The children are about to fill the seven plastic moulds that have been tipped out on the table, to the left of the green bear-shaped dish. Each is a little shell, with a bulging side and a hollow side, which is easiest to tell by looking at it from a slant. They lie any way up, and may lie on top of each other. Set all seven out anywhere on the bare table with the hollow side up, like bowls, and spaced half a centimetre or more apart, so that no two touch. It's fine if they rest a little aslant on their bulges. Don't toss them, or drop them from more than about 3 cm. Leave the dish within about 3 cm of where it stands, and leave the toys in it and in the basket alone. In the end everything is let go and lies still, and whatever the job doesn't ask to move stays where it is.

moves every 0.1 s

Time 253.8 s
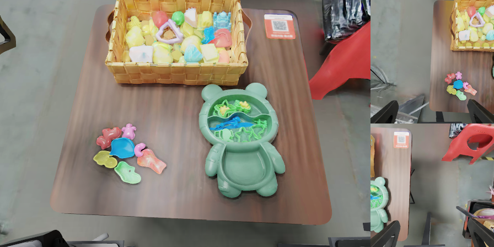C565 R609566314501588548600497502092 L434565308502586551600497501092

L508511497498506502500
L517521495497512504500
L528533491495524508500
L534534490496533511500
L534531490497540514494
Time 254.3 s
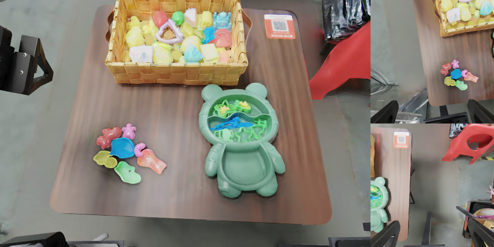C565 R609566314501588548600497502092 L444578304510591539597500477091

L533530491497544515494
L531529492497547515488
L529529492497548515490
L528529492497549514485
L528530492496549514489
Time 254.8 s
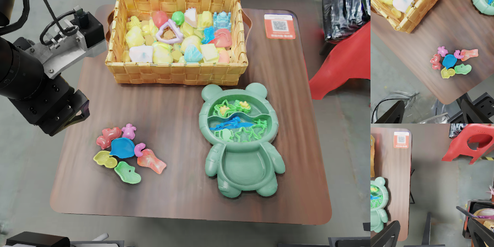C565 R609566314501588548600497502092 L457591299514596525567509426073

L528532492495549513487
L528534492494550513491
L527536492494550512490
L527536491494550512494
L527539491495549511500
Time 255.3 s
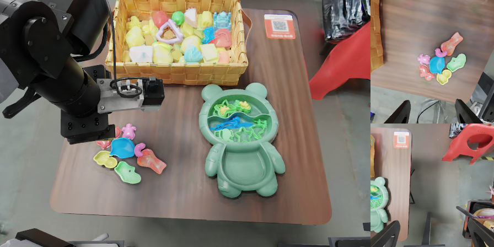C565 R609566314501588548600497502092 L467603296512599509516507401060

L527540490495548510500
L524542491495543509500
L522542492495540508500
L517541494497530506500
L513540496498523505500
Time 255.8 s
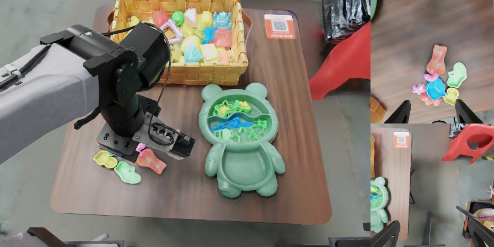C565 R609566314501588548600497502092 L477619293504600498463499407060

L507533498499514503500
L504527499500508502500
L501517499500504502500
L500509498500503502500
L499505497499503502500
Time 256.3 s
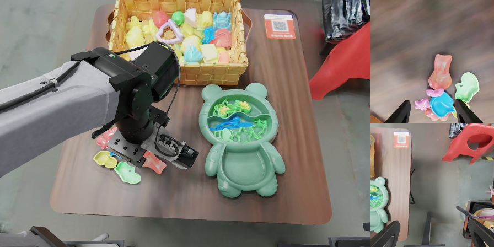C565 R609566314501588548600497502092 L480628294504600499454501411060

L498504495498503503500
L497504493497502503500
L496504493497502503500
L496504493497502503500
L496504493497502503500
L495504492496502503500
L495504492496502504500
L496504492496502503500
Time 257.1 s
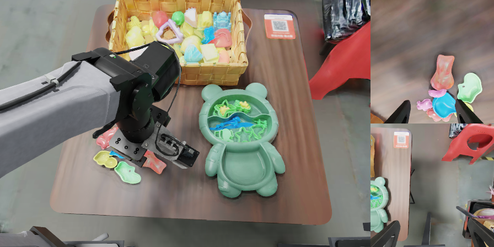C565 R609566314501588548600497502092 L480629294504600499453501412060

L496503492497501503500
L496502493497501503500
L496502493497501503500
L495502493497501503500
L495502493497501503500
L496502493497501503500
L496502493497501503500
L496502493497501503500
L495502493497501503500
L496502493497501503500
L496502493497501503500
L496502493497501503500
L495502493497501503500
L495502493497501503500
L495502493497501502500
L496502494497500502500
L495502492497500502500
L495504491497500502500
L495507489497500502500
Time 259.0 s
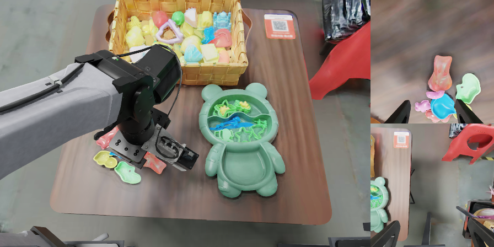C565 R609566314501588548600497502092 L480630293502600498452499412060

L496507490
L498510493
L499511497
L500514500
L501515502
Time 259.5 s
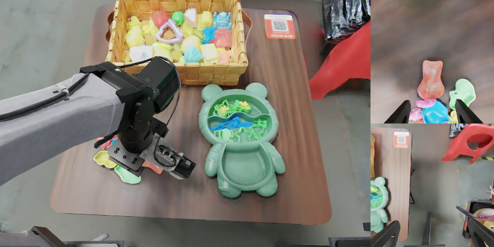C565 R609566314501588548600497502092 L478634290500600496452496412060

L502516502
L502516503
L502513503
L503512503
L503513503
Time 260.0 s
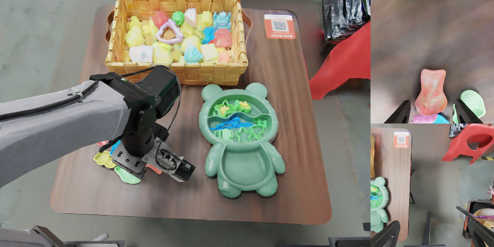C565 R609566314501588548600497502092 L478639291500600496452496413060

L502512502
L502510501
L501509501
L501509500
L501509500
L501509500
L500509500
L500508499
L500508499
L500508499
L500507498
L499507498500500500495
L499506499500500500495
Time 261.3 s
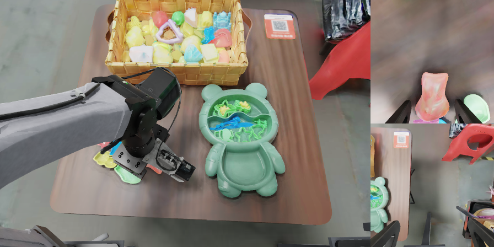C565 R609566314501588548600497502092 L479641291501600496452497413057

L500506498500500500494
L500506498500499500494
L499506498500499500494
L499506498500499500494
L499506498500499500494
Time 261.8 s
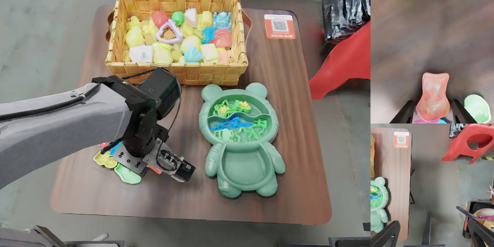C565 R609566314501588548600497502092 L479641291501600497451498413050

L499506498500499500494
L500506498500499500494
L500506499500499500494
L500506499500499500494
L500506499500499500494
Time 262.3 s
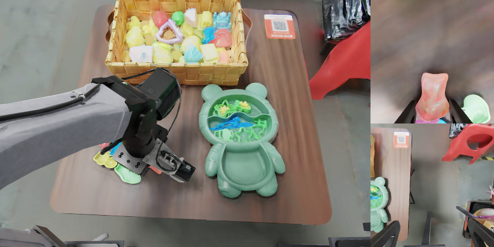C565 R609566314501588548600497502092 L479641291501600497451498413042

L500506499500499500494
L500506499500499500494
L500506499500499500494
L500506499500499500494
L500506499500499500495
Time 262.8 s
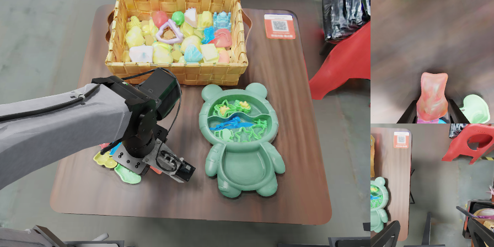C565 R609566314501588548600497502092 L479641291501600497451497413039

L500506499500499500507
L500506499
L500507499
L500507499
L500508499
L500500500
L500500500500500500500
L500499500
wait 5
R487505499503498502500 L500492500
R474510498506497505500 L500485500
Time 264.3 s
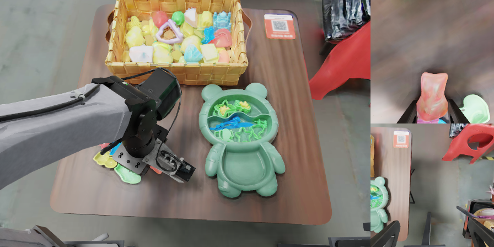C565 R609566314501588548600498502092 L479641291501600497451497413039

R453517496513493511500 L501471500501499498500
R437515496521489517500 L501458500501499495500
R429513499526485523500 L505450503504498483500
R427509504528483528500 L507450503504497472500
R428506509527480532500 L512455502505499460500
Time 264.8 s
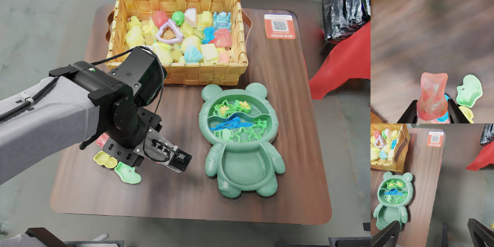C565 R585581307474577558596516521092 L479628294516599504455511411039

R428503510526477534500 L518461499506502453500
R429498509525473535500 L527466499509508449500
R429494507524470535500 L535463506515512445500
R428491504522466534500 L541459512521517444500
R428489500521464534500 L542455515526520444500
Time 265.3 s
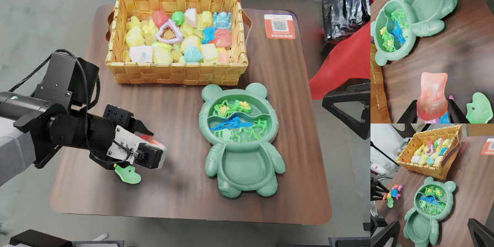C565 R560592306432549554573544552092 L483622293565575511468540414039

R426489497519461533500 L543451516531524446500
R427491494518460532500 L541447517534526448500
R426490491517459530500 L538449515534527455500
R427487489518460528500 L534450513535526460500
R429481487519463526500 L531452510533524467500
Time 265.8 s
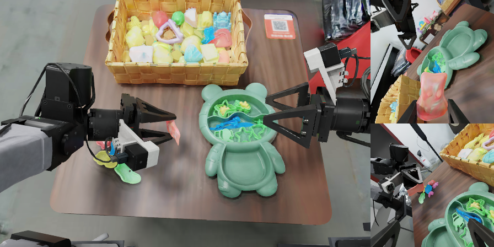C565 R533602304404521517527560575092 L496614300595530508481577439039

R433482486518466523500 L528455506530522472500
R443475490517475519500 L527460502524519479500
R453470494517483516500 L524466498519515485500
R465473495513490512500 L516473496513510490500
R472482496509495508500 L508477497509507493500
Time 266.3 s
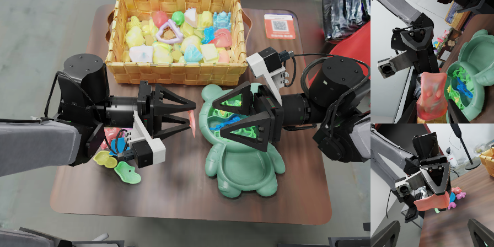C565 R513601299400505492496553585092 L506607302599512497488591459039

R483488498505498505500 L503483498506505495500
R491491501504500503500 L502487498503504496500
R495492505503501502500 L501489498502504497500
R496493506503501502500 L501491497502504497500
R496493506502501502500 L501491497501504498500
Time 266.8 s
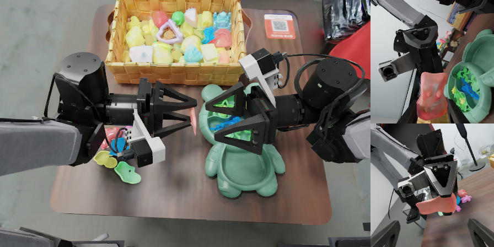C565 R511600298401503489492552585092 L506605303599510497490592462039

R496494505502501502500 L501491497501503498500
R496494505 L501492497501503498500
R496494505502501502500 L501492497501503498500
R496494505502501502500 L501492497501503498500
R496494505502501502500 L501492497501503498500
R496494505502501502500 L501492497501503498500
R496494505502501502500 L501493497501503498500
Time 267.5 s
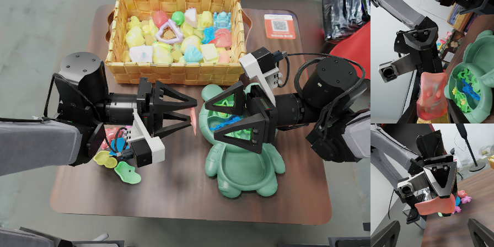C565 R511599298401503489492551585092 L506605302599509496490592462039

R497496504 L501494498501503499500
R498498502 L501495499
L501496500
L501496501
L501496501
L500496501
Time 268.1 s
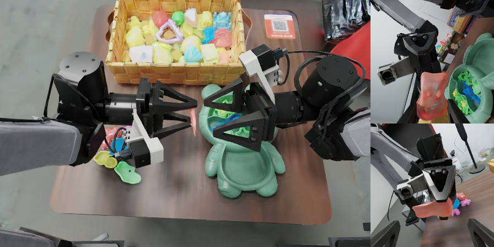C565 R510598299401501490492550586092 L506604302599508494490592462039

L501496501
L501497501
L501497502
L500496502
L500497502
L501497502
L501496502
R494499500 L501496502
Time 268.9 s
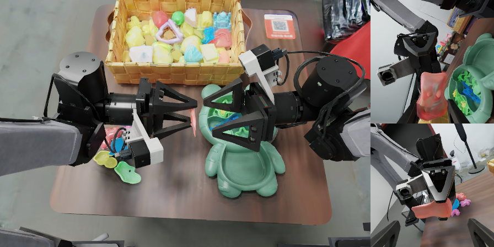C565 R510598299400501490492550586092 L506604301599508494490592462039

R488498499 L500497502
R482497499 L500497502
R481498499 L501497502
R485501501 L501497502
R488504502498502498500 L500496502
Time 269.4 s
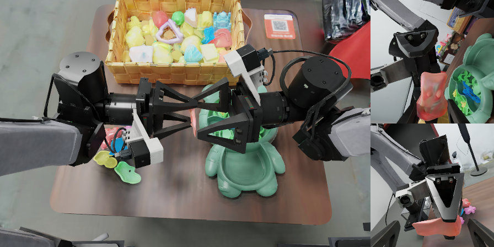C565 R503596297401500489490547587092 L506604301599508494490592462039

R494505503498502498500 L500496502
R497505503497502498500 L501497502
R499505503497501497500 L501497502
R500505502497501497500 L501497502
R500505501497501497495 L500496502
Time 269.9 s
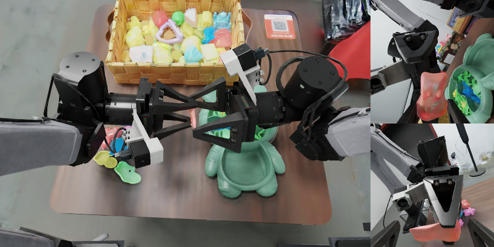C565 R502596298400500490491548588091 L506604301599508494490592462039

R500505501497500498495 L500497502
R500505501498500498494 L500497502
R500505500498500498494 L500497502
R501504500498500498494 L500497502
R501504500498500498494 L501497502
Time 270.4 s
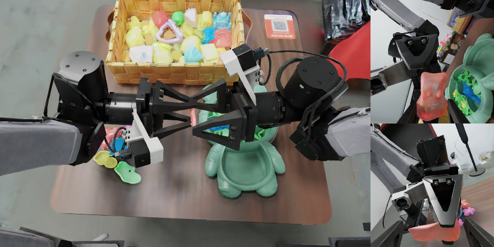C565 R502596298400500491492548587081 L506604302599508494490592462039

R500504500498500498494 L500497501
R500504500498500498494 L500498500
R501504500498500498494
R501504500498500498494
R500504500498500498494 L500498500
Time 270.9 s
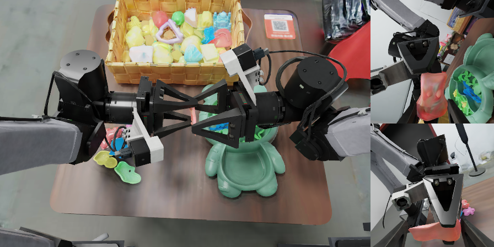C565 R502596298400500491492548587071 L506604302599508494490592462039

R500504500498500498494 L500498500
R501504500498500498494 L500498500
R501504500498500498494 L500498500
R501504500498500498494 L500498501
R501504500498500498494 L500498501
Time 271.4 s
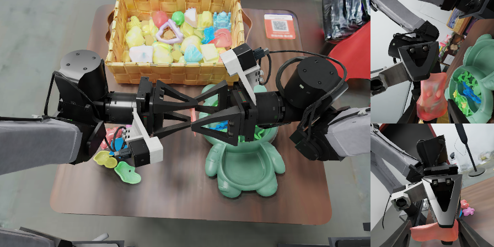C565 R502596298400500491492548587061 L506604301599508493490592462039

R500504499498500498494 L500498502
R500504499498500498495 L500498502
R501504499498500498495 L500498502
R501504499498500498507 L500498501
R501504499498499498500 L500498502
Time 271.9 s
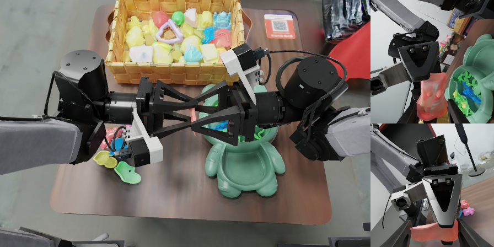C565 R502596298400500491492548587060 L506604301599508493490592462039

R501504499498499498500 L500498502
R501504499498500498500 L500498502
R500504499498500498500 L500498501
R501504499498500498500 L500498502
R501504499498499498500 L500498501
R501504499498499498500 L500498502
R501504499 L500498502
R501504499498500498500 L500498501
R500504499 L500498501
R501504499 L500498501
R501504499 L500498501
R501504499 L500498502
R501504499 L500498502
R501504499 L500498501
R501504499 L500498501
R501504499 L500498501
R501504499 L500497502
R500503499 L500497502
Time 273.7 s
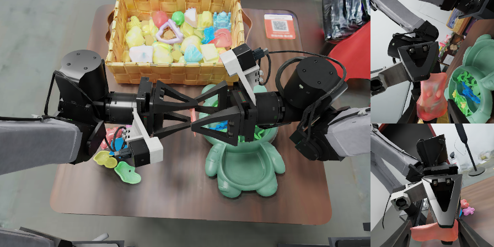C565 R502597298400500491492548587061 L506604301599509493489592462039

R500503500 L500497502
R501502500 L500497502
L500497502
L500497502502499499516
L500497502502499499516
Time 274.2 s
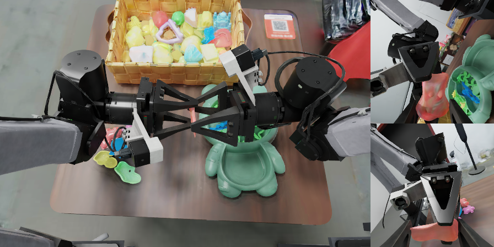C565 R502597298400501491493549587061 L506604301599509493489592461043

L500496502502499499511
R501497500 L500497502
R500496500 L500497502
R500496500 L500497502
R501497500 L500497502
R501496500 L500497502
R501496500 L486497501500498500500
R500497500 L472497500499496501500
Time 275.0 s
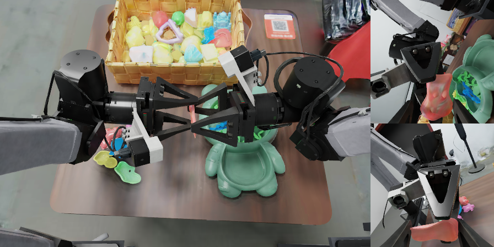C565 R502598298400503491494551586061 L505603302599508494490592462053

R503506499500500500500 L457499496490487504500
R507514498499500499500 L449505490479480508500
R502521497491505491500 L451518481466474510500
R497527496483508484500 L454530478457470511500
R492527498479513475500 L457539478450466511500
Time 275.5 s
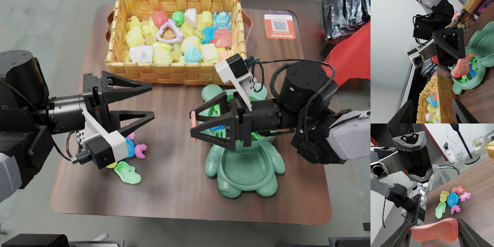C565 R502606298401513494504561579061 L486595302596516524498587451053

R490522498478514470500 L458542479448464510500
R490519501480515466500 L460544478446463509500
R491520505481516462500 L460542478445462508500
R496526503483515457500 L460538478446461508500
R500529500484514454500 L459532478449460508500
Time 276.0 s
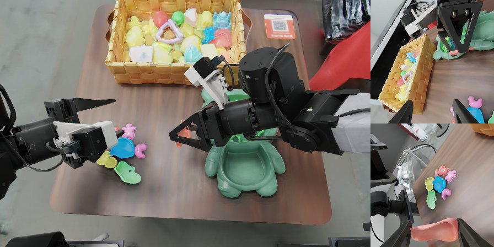C565 R495611298413548501539568562061 L472600298577540549518560422053

R503530498487512451500 L459530476450460508500
R506538497488510449500 L458530474451459508500
R511547495489508446500 L455529472451459509500
R516548493491507444500 L453528470452459509500
R518542493494504447500 L452528469453460509500
